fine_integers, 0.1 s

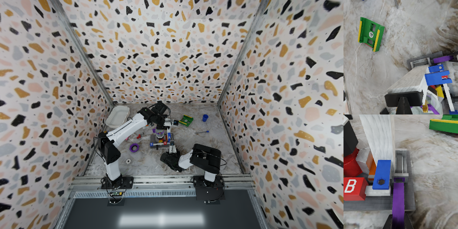R 235 -64 29, 87 6 -49, 7 -100 1, 13. L 320 -33 224, 26 -45 -86, -92 16 -37, 0. Camera -138 -48 898, 64 -2 -77, -1 -100 1
23451,-6376,2898,-26835,-1105,-15799,1342,32009,-3261,22357,18168,-23412,8197,0

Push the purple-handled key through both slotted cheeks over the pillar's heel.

24823,-6478,4146,-26327,-262,-16282,0,31230,-2123,19667,18442,-23579,6533,0
